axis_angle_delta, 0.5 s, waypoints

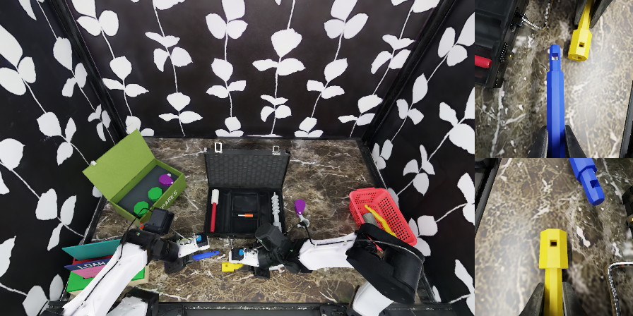R 147 29 20, -2 71 -70, 100 3 1, 16. L 155 191 67, 10 -49 -87, -97 -25 3, 16. Camera -114 51 893, 64 -1 -77, 0 -100 1

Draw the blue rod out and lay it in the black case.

right position: 0.0 0.0 0.0; gripper: 0.0
left position: 7.9 -3.6 0.9; rotation: -0.04 -0.10 0.99 28.4; gripper: 0.0
